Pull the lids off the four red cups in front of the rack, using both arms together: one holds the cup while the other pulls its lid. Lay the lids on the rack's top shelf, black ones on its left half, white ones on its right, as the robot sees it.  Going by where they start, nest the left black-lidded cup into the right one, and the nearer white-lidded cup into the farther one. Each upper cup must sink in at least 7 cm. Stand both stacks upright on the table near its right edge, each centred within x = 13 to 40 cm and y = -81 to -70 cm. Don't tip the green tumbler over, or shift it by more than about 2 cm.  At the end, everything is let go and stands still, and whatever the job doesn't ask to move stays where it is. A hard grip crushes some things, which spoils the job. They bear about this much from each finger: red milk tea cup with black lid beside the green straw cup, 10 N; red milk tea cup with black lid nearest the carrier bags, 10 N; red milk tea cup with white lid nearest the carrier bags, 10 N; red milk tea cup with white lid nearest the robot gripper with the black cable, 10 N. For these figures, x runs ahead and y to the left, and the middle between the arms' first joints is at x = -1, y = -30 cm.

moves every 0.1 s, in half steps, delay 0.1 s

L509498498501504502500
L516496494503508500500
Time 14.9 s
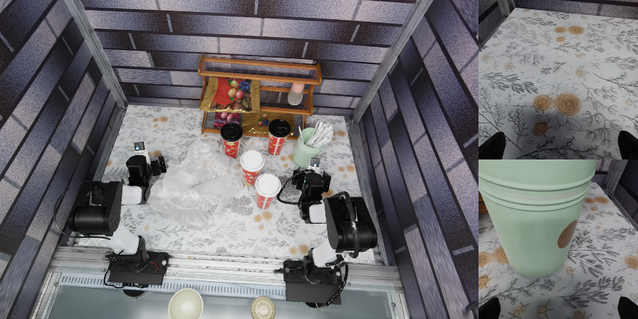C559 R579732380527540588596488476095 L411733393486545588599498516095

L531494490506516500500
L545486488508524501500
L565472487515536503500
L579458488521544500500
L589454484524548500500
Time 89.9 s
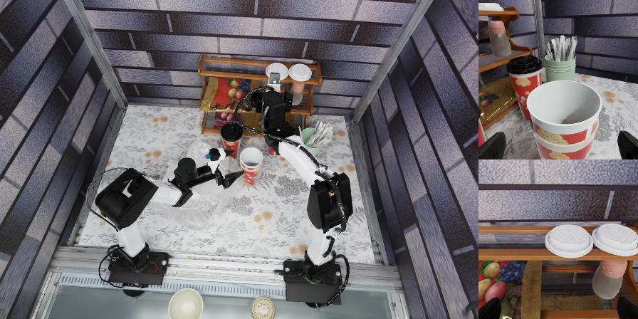C559 R532667424511515598599498490093 L501704372591499542542499409094

R484500445510502502500 L444486477501504504500
R483498443511504504500 L449484480501506502500
R485504439511504504500 L448492482501508502500
R480516428510504502500 L433494483498506501500
R483508443508502503500 L450488485500506500500
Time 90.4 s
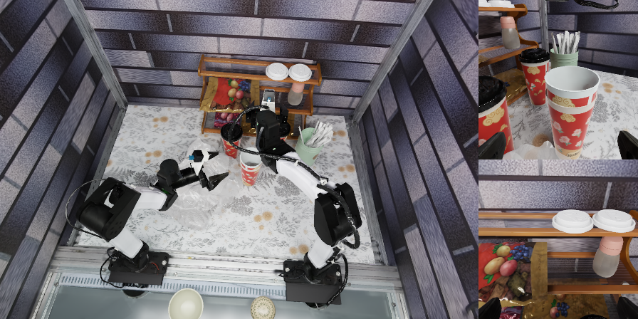C559 R527672411510513599599497490093 L487704370590501543543498410094

R486504444508504503500 L466486482502508499500
R488508439508504503500 L473490481502510499500
R482518426507504502500 L466494485500508500500
R485514442505504503500 L474488488
R487512445507504505500 L488484486504506499500
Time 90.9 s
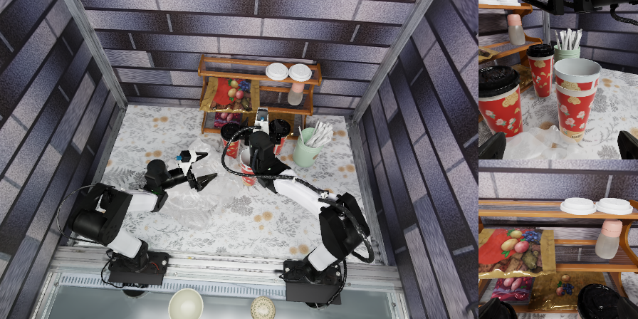C559 R522677397509511599600497491093 L478704369591502542542497409094

R490518443507506505500 L498486486502506499500
R486528428505504503500 L499490490
R487518445505504503500 L499488493
R491520447507506505500 L498488494
R494524444507506505500 L498488494
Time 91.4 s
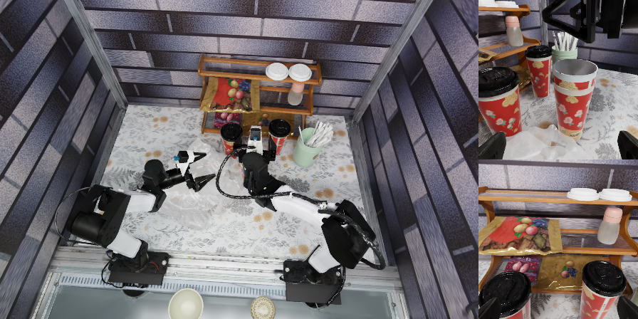C559 R517682385509509599600496492093 L478703368591501541541497409094

R490536430507506505500 L498488494
R491526447505504503500 L499488496
R497526450505506506500 L499490496
R498532449505508506500 L499492496
R497540444504506505500 L499496496
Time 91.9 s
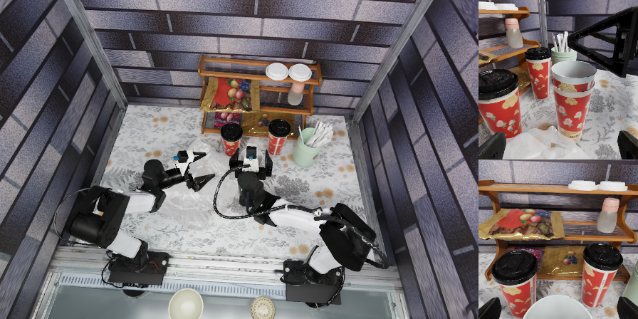C559 R515689373509507599600496491093 L478703368592500540540498408094

R494550444505506503500 L497496497
R498560449505506503500 L499496498
R498566452505506503500 L499494498
R499574456504506502500 L500494497
R501568465504506505500 L500494497
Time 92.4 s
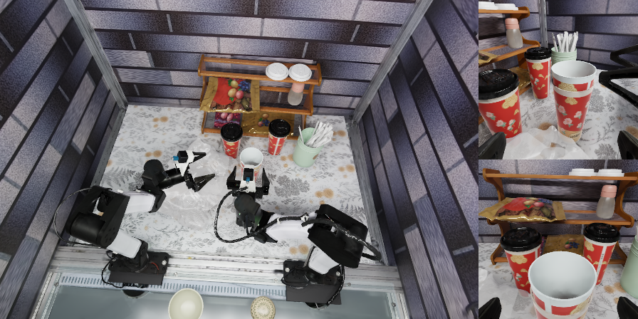C559 R512700361509504600600497491093 L477703368592501540540498408094

R502564469504506505500 L500494497
R503544479503506503500 L500496497
R504538486503506503500 L500496497
R505536490503504503500 L500496497
R505542490
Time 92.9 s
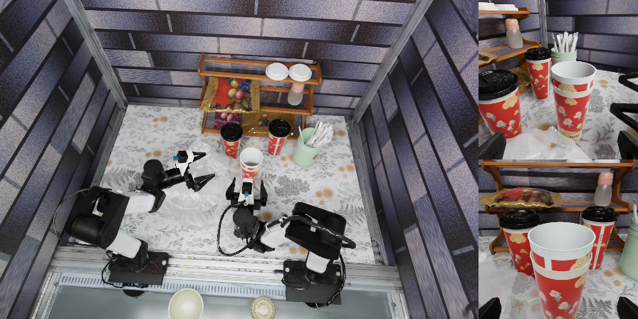C559 R512710356511503599599499489093 L477702368592500540540498408094

R503538492
R501526502
R502518509
R502520514
R502520517
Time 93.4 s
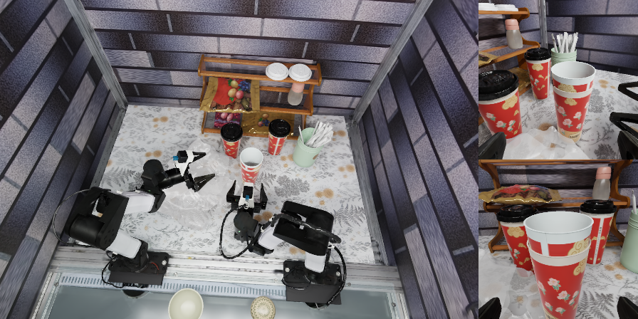C559 R513714355512502599599501488094 L477702368592500540540498408094

R503522521498500494500
R498520520498500494500
R496518514498498494500
R493514511498498494500
R492512509498498494500
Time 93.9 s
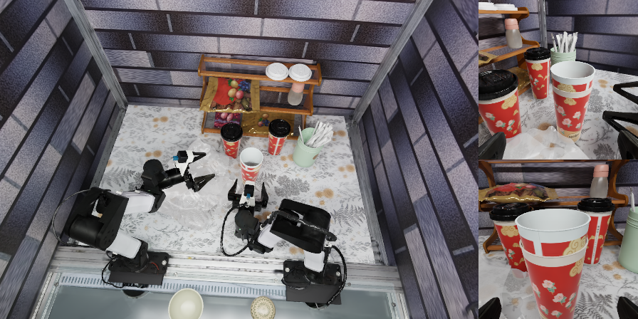C559 R514715357513502599599501487094 L477702367592501540540498408094

R494512508498498494500
R494512508498498494500
R494512508498498494500
R494512508498498494500
R494512508498498494500
R495510507
R495508504
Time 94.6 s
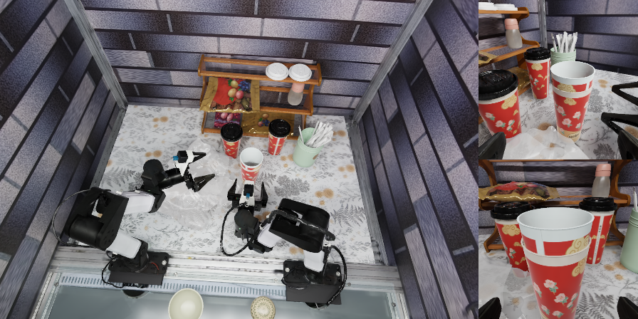C559 R514716358512502599599500488094 L477702367592501540540498408094

R498506501
R498504501
hold
hold
hold
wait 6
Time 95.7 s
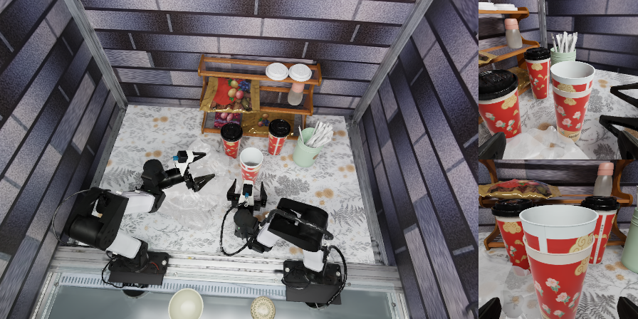C559 R513717358512503599599499488094 L477702367592501540540498408094

hold
R503508516
R505516533
R506518550
R503512556
R497500539504496505500
